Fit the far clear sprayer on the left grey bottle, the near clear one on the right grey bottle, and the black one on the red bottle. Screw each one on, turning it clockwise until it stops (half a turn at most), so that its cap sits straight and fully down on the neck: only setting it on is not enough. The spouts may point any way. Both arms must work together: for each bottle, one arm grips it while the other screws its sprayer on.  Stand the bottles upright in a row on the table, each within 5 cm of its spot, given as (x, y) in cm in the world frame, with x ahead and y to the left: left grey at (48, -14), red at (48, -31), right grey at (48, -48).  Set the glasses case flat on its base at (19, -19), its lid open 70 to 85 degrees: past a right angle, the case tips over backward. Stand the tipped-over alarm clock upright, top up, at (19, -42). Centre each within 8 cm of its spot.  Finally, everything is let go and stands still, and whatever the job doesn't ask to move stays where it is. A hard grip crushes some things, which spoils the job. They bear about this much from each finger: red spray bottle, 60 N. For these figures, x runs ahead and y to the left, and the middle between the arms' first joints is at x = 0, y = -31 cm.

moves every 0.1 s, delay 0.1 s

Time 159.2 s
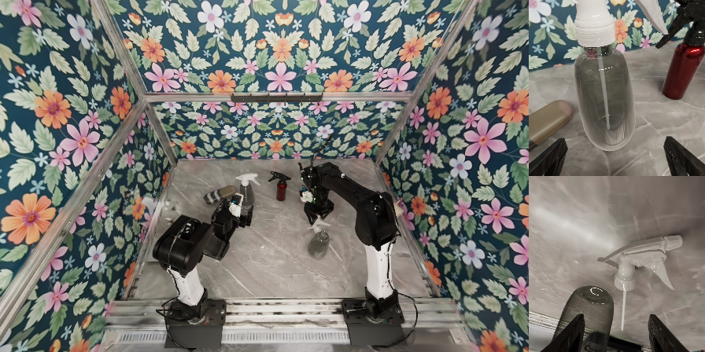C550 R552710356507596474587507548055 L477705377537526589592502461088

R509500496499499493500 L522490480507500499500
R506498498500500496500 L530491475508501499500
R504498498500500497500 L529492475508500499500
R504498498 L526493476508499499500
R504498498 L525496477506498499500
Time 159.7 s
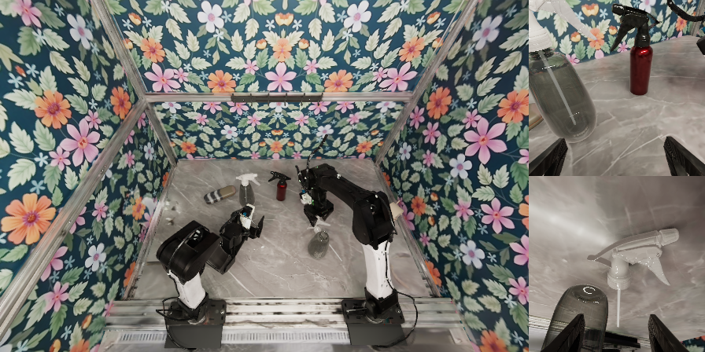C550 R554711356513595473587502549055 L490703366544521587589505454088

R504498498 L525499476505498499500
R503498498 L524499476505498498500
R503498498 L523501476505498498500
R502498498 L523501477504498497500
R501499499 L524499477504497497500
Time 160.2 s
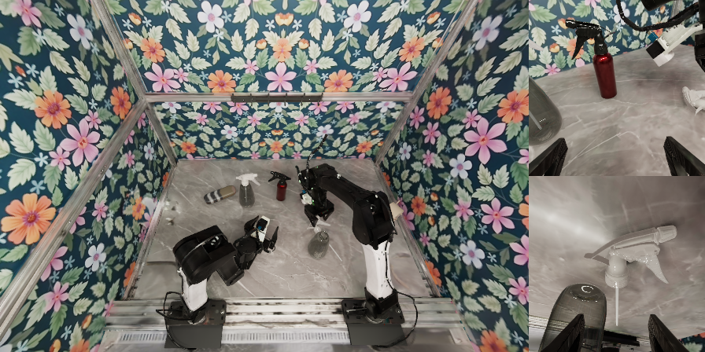C550 R555711355514595473587501549055 L504703353549516586586507449088

L526497478504497496500
L528496478504497495500
L527498479503496495500
L526500479503495496500
L526501479502495495500
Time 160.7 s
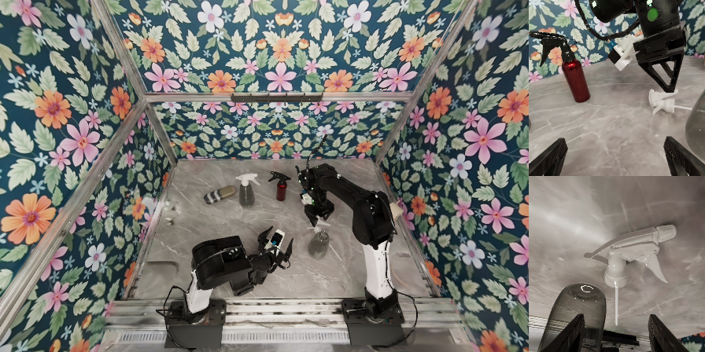C550 R555710355515595473587501549055 L518703341553510584584507446088

L526502478502494495500
L526503478502494495500
L526503478501493495500
L526504478501492496500
L524504479500492496500
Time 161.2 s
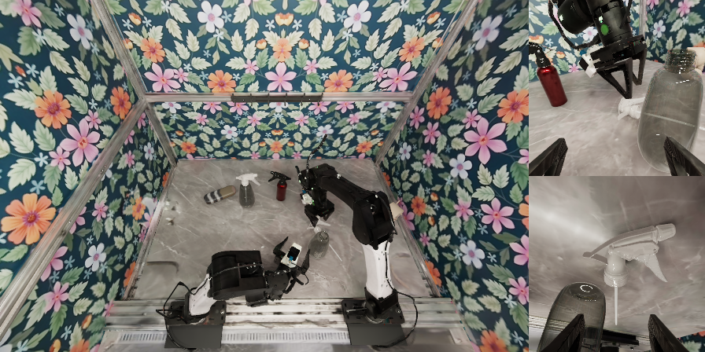C550 R555710355515595473587500549055 L532701329554504584584504446088

L514508486500493499500
L510511490499493501500
L508514492499493502500
L511513491499493502500
L510514490499495503500
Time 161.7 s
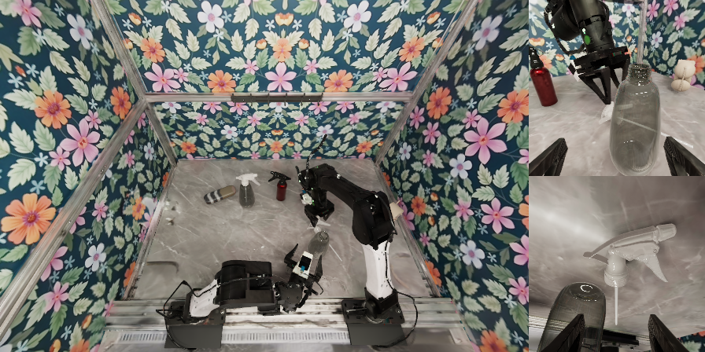C550 R555710355515595473587500549055 L540699322549500587587498451088

L507514492499496504500
L504514495499496504500
L505515496499496504500
L506515495500497504500
L506515495500497504500
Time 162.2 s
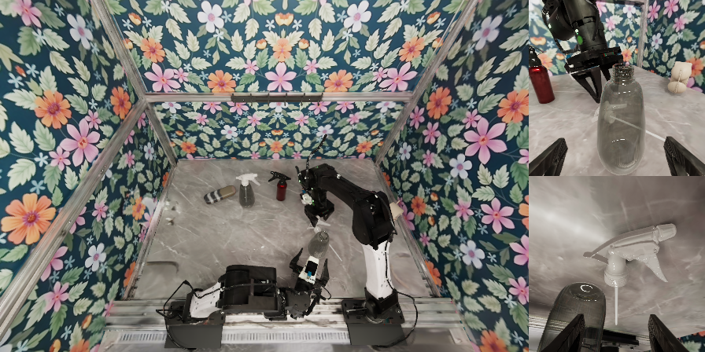C550 R555710355515595473587500549055 L544699319546499589588496454088

L505514495500497504500
L503513496500498504500
L501512498500498504500
L500514500500498505500
L500514500500499505500
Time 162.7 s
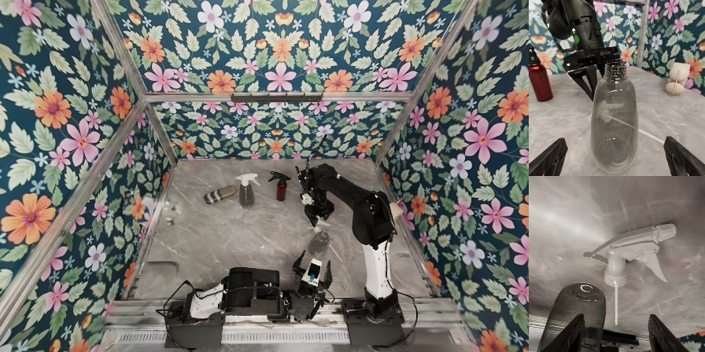C550 R555710355515595473587500549055 L546699318545499589589495455088

L500514500500499505500
L500514500500499505500
L500514500500499505500
L500514500500499505500
L500514500500499505500
L500514500500499505500
L500512499500499504500
L500506499
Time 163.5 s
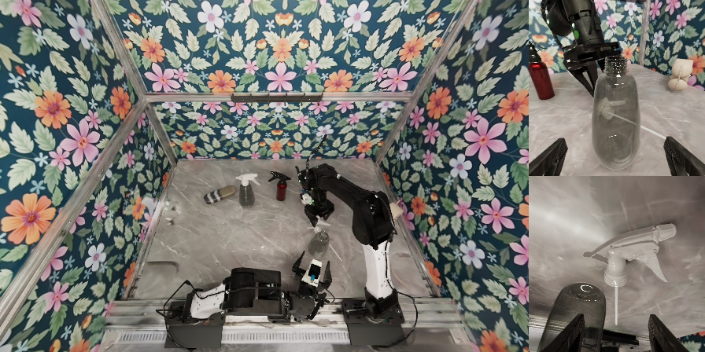C550 R555710355515595473587500549055 L545702318544500590590498456088

hold
hold
hold
R498512504500500500495
R496525508500500500495
R496534509500500500494 L507500514
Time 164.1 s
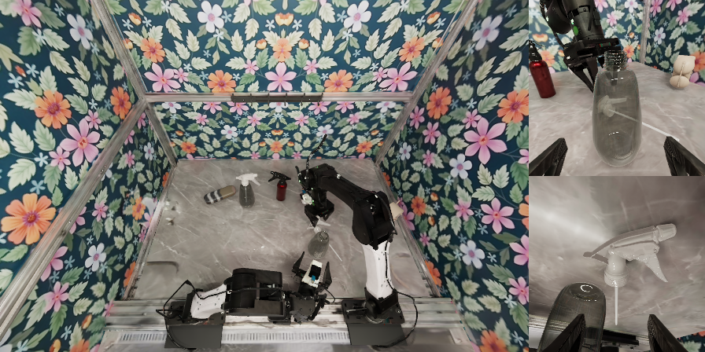C550 R555711356515595473587500549051 L545703318544501590590499456088

R497542508 L513500527
R498538505 L513501529
R499534504 L513502534
R500531503 L515504531500503502500
R501533501 L517503530500504502500
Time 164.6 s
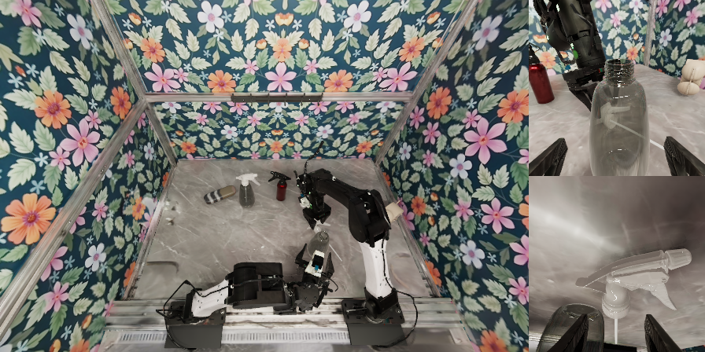C550 R554719356515595473587500549049 L549702326541500591591498459088

R501534500 L516503529499504501500
R501526501 L511503518499503501500
R500518503 L507504508499503501500
R500513503500501500492 L504504502500503501492
R500512503500501500492 L502504501500503500492
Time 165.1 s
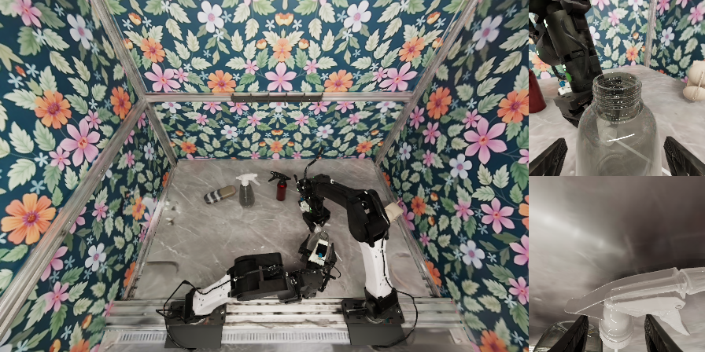C550 R555725355515595473587500549047 L553702335542501591591499458086

R500511502499501500484 L502503501500502500484
R501511502499501500484 L502501501500502499484
R501511502499501500484 L501500501500502499484
R501511502499500499484 L501500501500501499484
R501511502499500500492 L501500501500501499484
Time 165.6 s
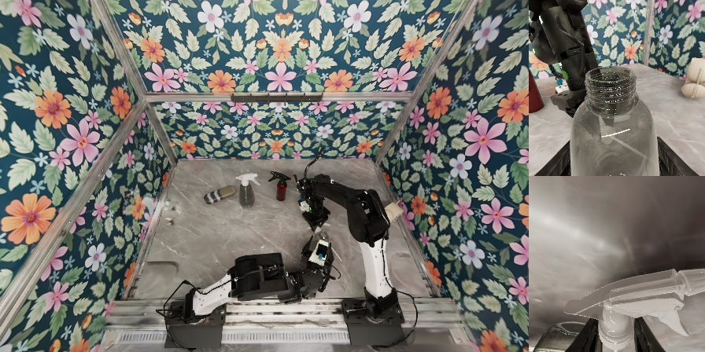C550 R554725356515595473587500549031 L554703334543501590590500457066

R501511502499501500492 L501500502500501499484
R501511501499501500492 L501500502500501499492
R501511502 L501500502500501499492
R501498501 L501492501500501499492
R502485499 L501484502
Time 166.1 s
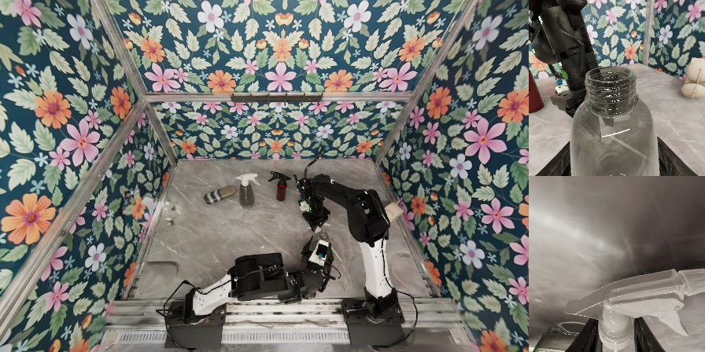C550 R554725356515595473587500549030 L554703334543501590590500457065

R502472498 L501476501
R502461498 L501469501
R501466499 L500470501
R501476499 L500475501500501497490
R502489498 L500483501500501497490
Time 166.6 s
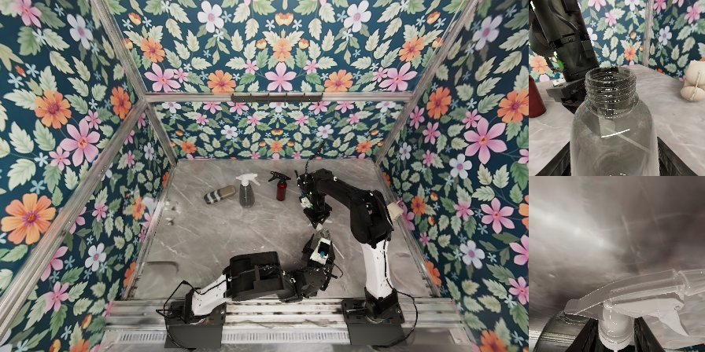C550 R555717356515595473587500549030 L554699334543502590590501457065

R502496498 L500487501
R501497500 L500486501500501496490
R500497501 L500485501500501496490
R500497501 L500484501500501496490
R500497501 L500484501500501495490
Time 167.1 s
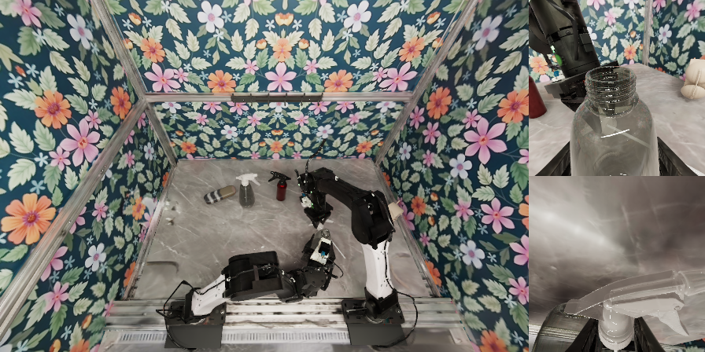C550 R555715355515595472587500549030 L554699334543503590590503457065

R500498502 L499483501500501495490
R500498502 L499483501501501495490
R500498502 L499483501501501495490
R500497502 L499483502501501495490
R500498502 L499483501501500495490
R500498502 L499483501501500495490
R500498502 L499483502501500494490
R500498502 L499483502501500494490
R500498502 L499483501501500494490
R500498502 L499483502501500495490
R499498502 L499483501501500495490
L499483502501500495490
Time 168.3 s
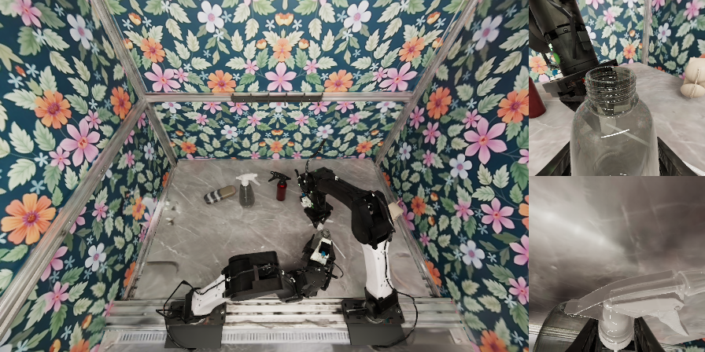C550 R555715355515595472587500549030 L554700334544504590590503456065

L499483501501500494490
L499483502501500494490
L499483502501500494490
L499483502501500494490
L499483502501500495490
R500489498498497507490 L497483503500508495490
R500479496496495514490 L496484505500515495490
R499469494496493521490 L494484507500521495490
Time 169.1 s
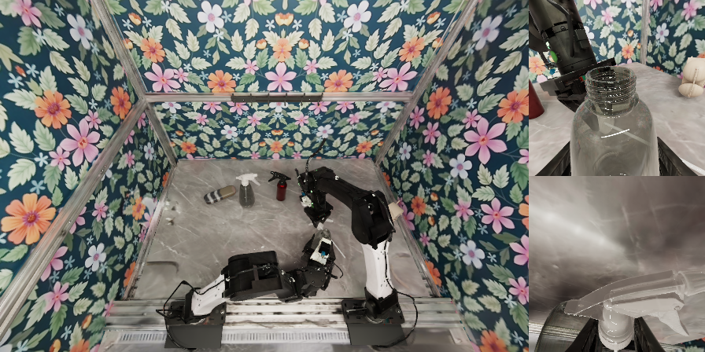C550 R555714355514595472587502549030 L554700334547504588588504453065

R498463493497492525490 L497484508500524494490
R495462492500490527490 L501484504500527493490
R492464491501489528490 L503484500500529493490
R491467491503488529490 L503483498500530492490
R492469490504488529490 L503482497500530492490
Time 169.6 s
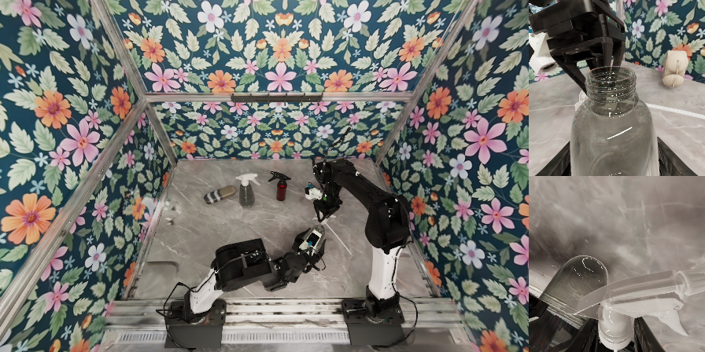C550 R556699354487596474579526556030 L550701340570508571571503430065

R492471489505488528490 L503480496501530492490
R492472489506488528490 L503480494501531493490
R491472490508487527490 L502480493501531493490
R490471490509487527490 L501480492501531493490
R490471491511487527490 L500481491501532493490
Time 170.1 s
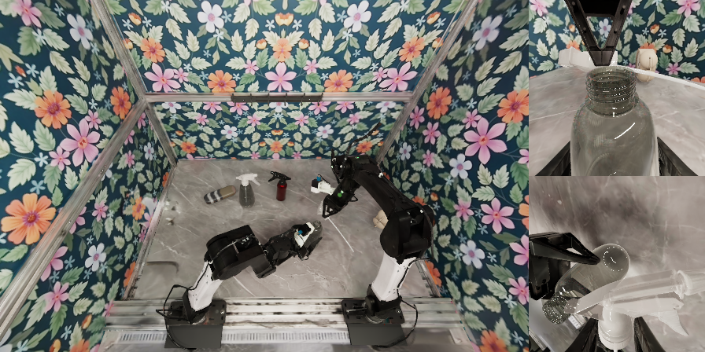C550 R557686352462591482562540567030 L548701343588508546547498412065

R490470492512488527490 L499481490501532494490
R490470492513488527490 L499482490502532494490
R490470493515488526490 L500483491502532494490
R490470493516488526490 L500487491502532496490
R490470493517489525490 L499496491500531498490
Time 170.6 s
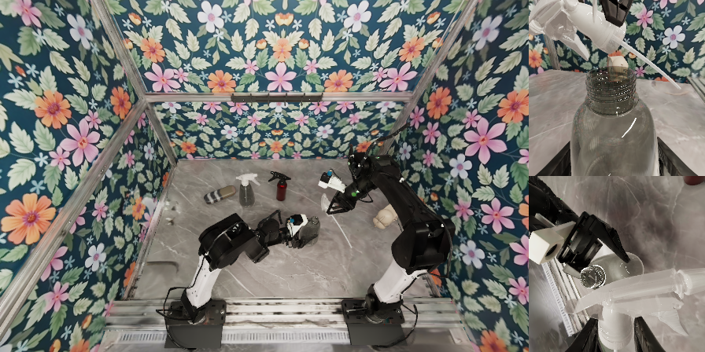C550 R557676350443582490545541579030 L546697345598503519519497402065

R490469495518489524490 L497503490499531500490
R491469495519489524490 L495507490498531501490
R491469496521490523490 L493510491498531502490
R492469495521490523490 L492512493498530502490
R491468496522490523490 L492517492497526502490
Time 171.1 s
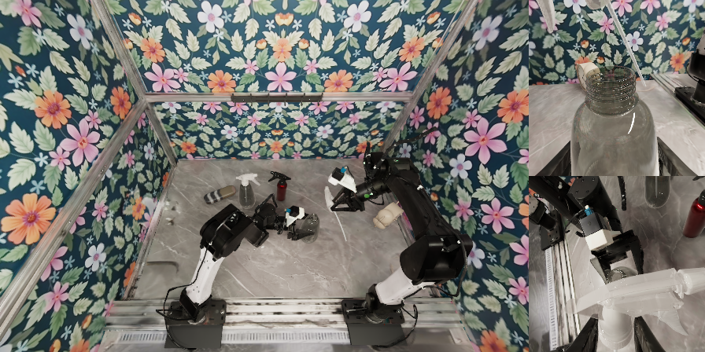C550 R557665348427568501529530591030 L545696347599501485486499401065

R492466498523491523490 L493523491497521502490
R492467498523491522490 L493526490497515502490
R493467497524492521490 L495525492498509501490
R493467497525492521490 L496513495499505500490
R494467497525492520490 L496507498
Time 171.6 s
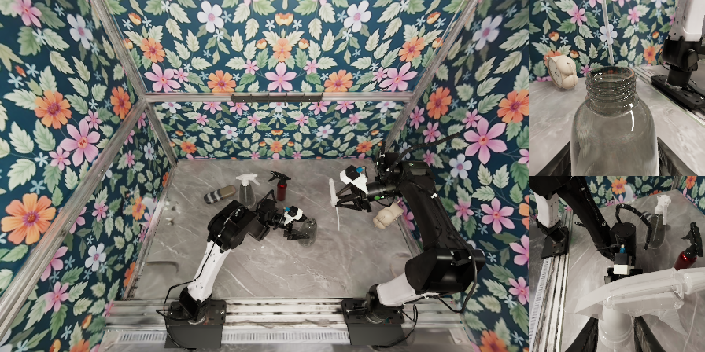C550 R556655346415551510517510598030 L543703345594501466466497406065

R495467499526493520490 L497504499498502501490
R495467500527493520490 L497502499498501501490
R492467499519495521490 L497501500
R489467499511495522490 L497500500
R487475501498497519490 L497500500
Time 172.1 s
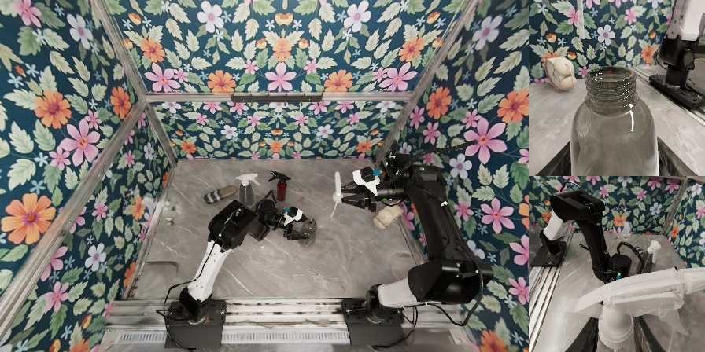C550 R555644345407532515511487599030 L543703345594501465465498406065

R486483503489498516490 L497500500
R482491504490499512490 L497500500
R479496505494499510490 L497501500
R480498505498499508490 L497501500
R483494507501499507490 L497501500
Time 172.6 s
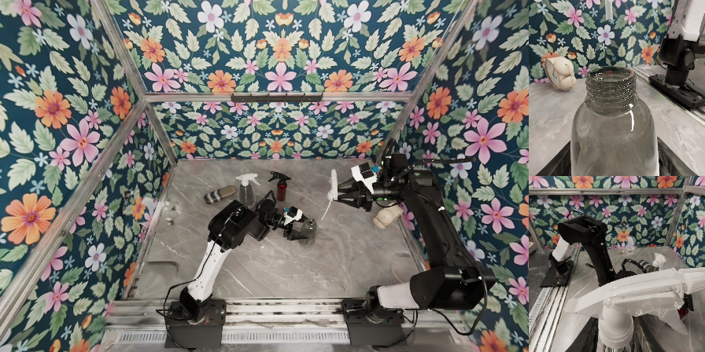C550 R550641344403523512512499599030 L543703345594501465465498406065

R489493510502499506490 L498501500
R491498509502498505490 L498501500
R492502507503498504490
R492506504503498504490
R492506503503498503490
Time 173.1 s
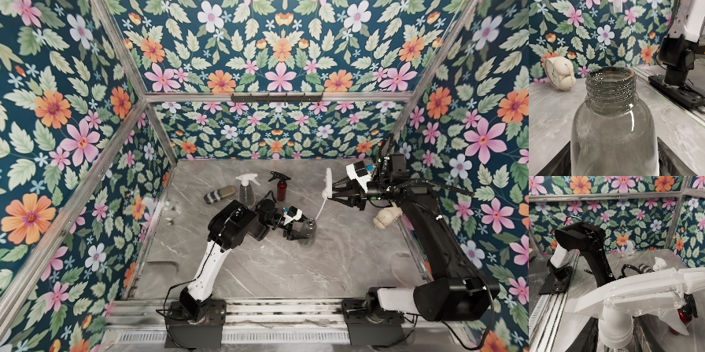C550 R546641345403520513513501599030 L543703345593501464465497407065

R492504503504498503490
R494502504505498502490
R495502504504498502490
R497500504504498502490
R497501503504498502490
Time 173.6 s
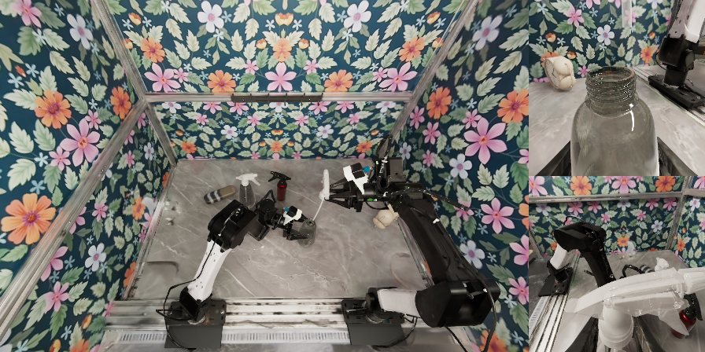C550 R544643345403519513513501599030 L543703345593501464464497407065

R497501503504498502490
R497502502504498502490
R497502502503498501490
R497502501503498501490
R497501501503498501490
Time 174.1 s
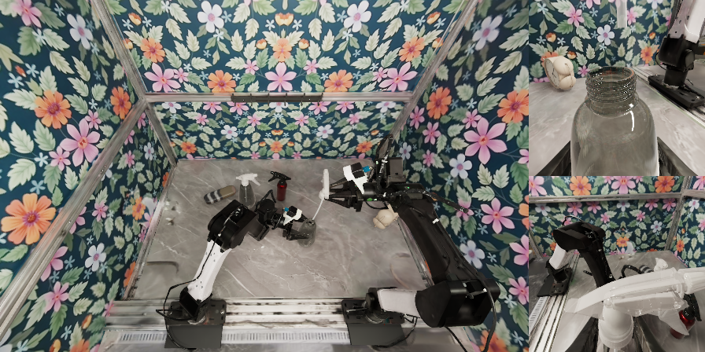C550 R544643346403519513513500599030 L543703345593501464465497407065

R498501501503498501490
R498501501503498501490
R498501501503498501490
R498501502504498501490
R498500502504498502490
R498500502504498502490
R497500502504498502490
R497500502504498501490
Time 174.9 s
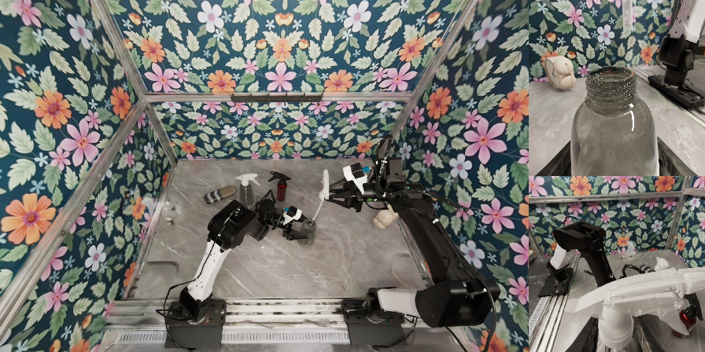C550 R544643345403519513513501599030 L543703345593501464465497407065

R498501502504498501490
R498501502504498501490
R498501502504498501490
R498500502504498502490
R498500502504498501490
R497500502504498501490
R498500502504498501490
R498500502504498502490
R498500502504498502490
R498500502505498501490
R498506504504498502490
R499512505504498502490
R499519505504498502490
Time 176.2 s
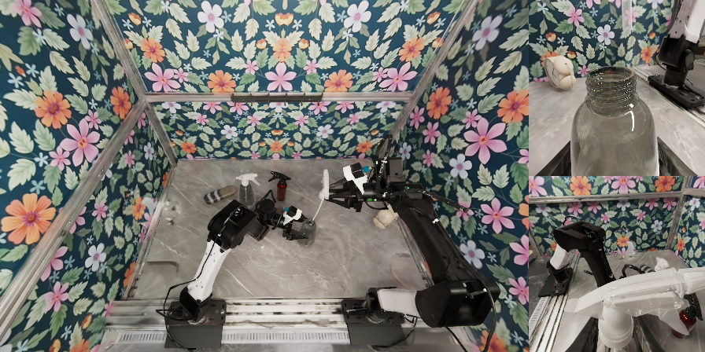C550 R544643345403519513513501599030 L543703345593501464465497407065

R499522504504498502490
R498528504505498502490
R497531504506498502490
R495536504507498502490
R494538504508498502490
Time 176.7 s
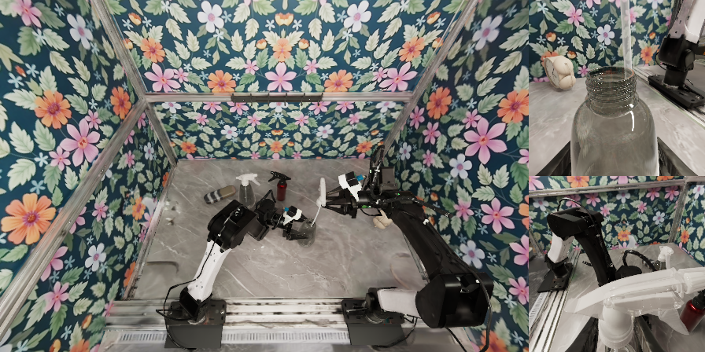C550 R544655346403520512513505599030 L543703345593501464465497407065

R492539504508498502490
R492535505509498502490
R494525506509499502490
R495521507509499502490
R495520507507499501490
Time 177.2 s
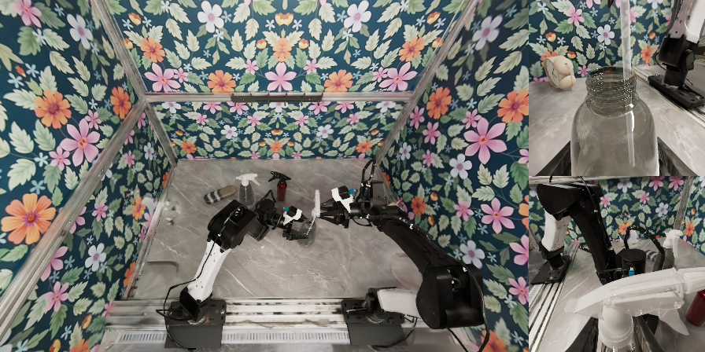C550 R543670345402519512512504599030 L543703345593501464465497407065

R495521505506499501490
R495520504505499501490
R496515504504499501490
R497512504504499501490
R497512503504499501490
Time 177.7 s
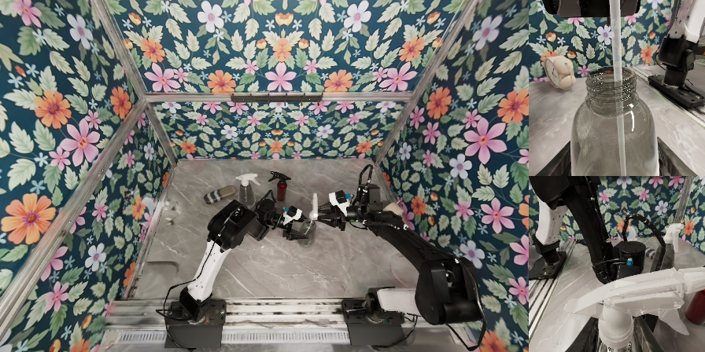C550 R542675346402518512513501599030 L543703345593501464465497407065

R498514502504499501490
R498516501503499501490
R498515502503499501490
R498512501503499501490
R498508502503499501490
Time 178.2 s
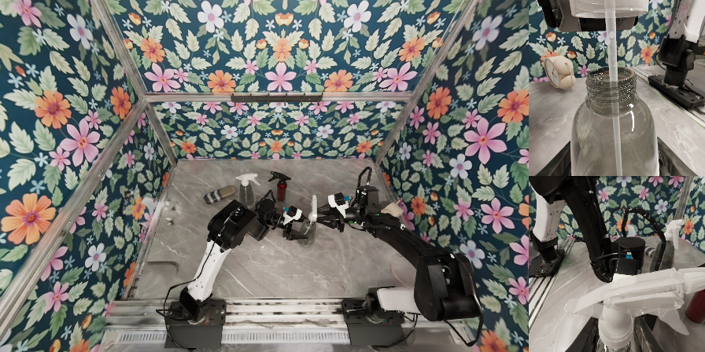C550 R542679346402518512513501599030 L543703345593501464465497407065

R498506501503499501490
R498506501503498500490
R498507501
R498507500
R498504501
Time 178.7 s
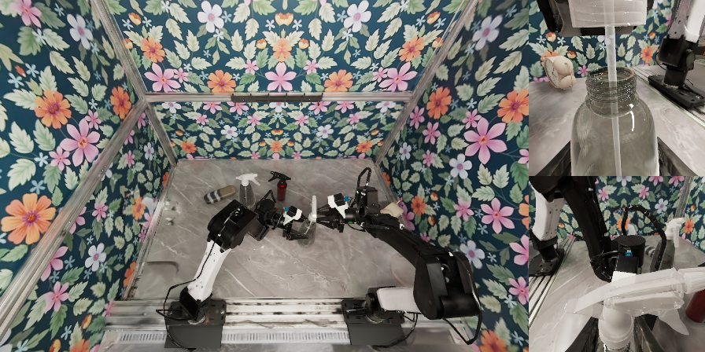C550 R542680346402518512513501599030 L543703345593501464465497407065

R498503501503499501490
R498503502503499501490
R498502502504499501490
R498503501503499501490
R498503501503499501490
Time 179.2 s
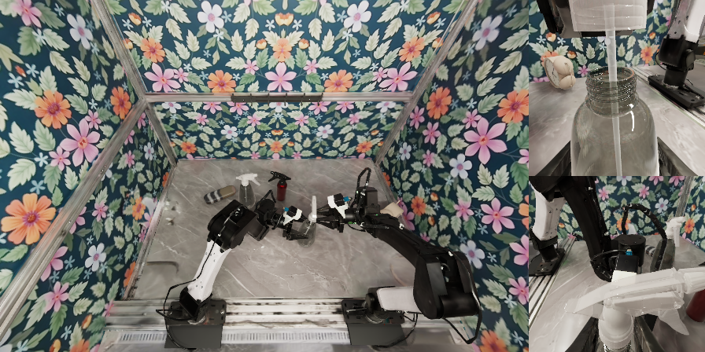C550 R542680346402518512513501599030 L543703345593501464465497407065

R498503501503499501490
R498503501503499501490
R498503501503499501490
R498504501503499501490
R498504501503499501490
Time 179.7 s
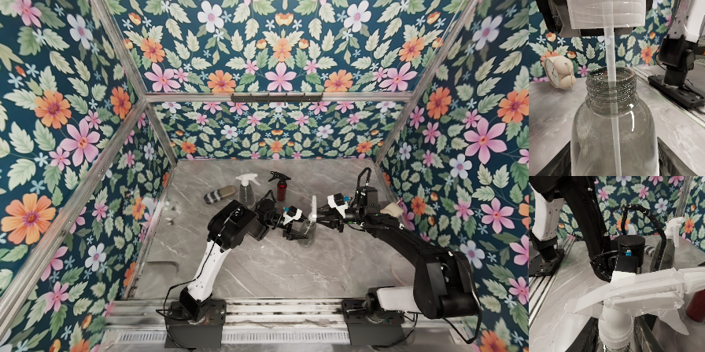C550 R542680346402518512513501599030 L543703345593501464465497407065

R498504500503499501490
R498504500503498500490
R498505500503498500490
R498504500503499500490
R498503501504499501490
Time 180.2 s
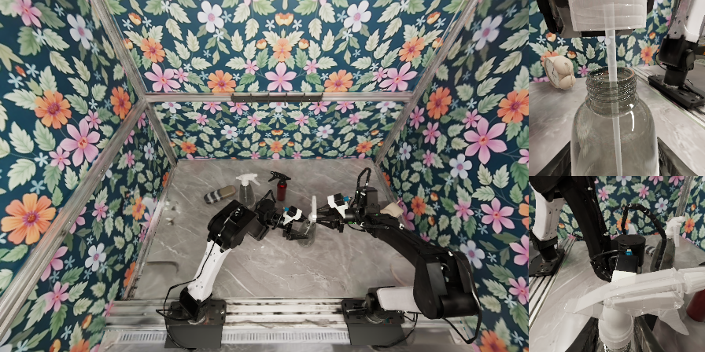C550 R542680346402518512513502599030 L543703345593501464465497407065

R498503501504499501490
R498503501504498501490
R498503500503498501490
R498504500503498501490
R496507500504498497490
R494510499505498492490
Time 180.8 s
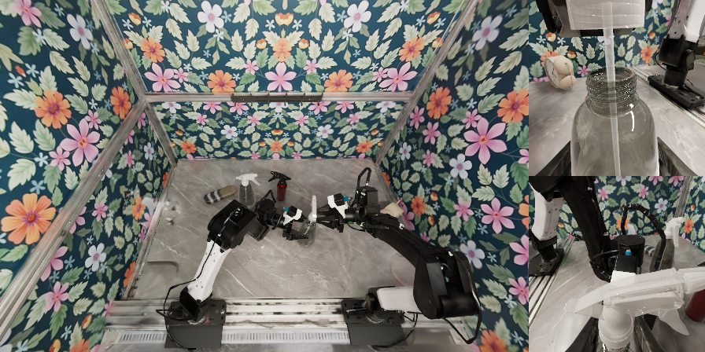C550 R542680346402518512513501599030 L543703345593501464465497407065

R495511500505499493490
R497511501505499495490
R499513502504499497490
R498514502503499498490
R499517502502500498490
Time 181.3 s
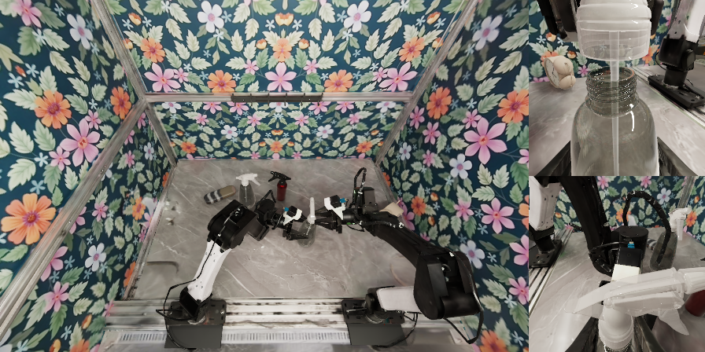C550 R541682346404525513513499599030 L543703345593501464465497407065

R500518501500500498490
R501518499
R502518498500500498490
R503517499500500501490
R504518500499500503490
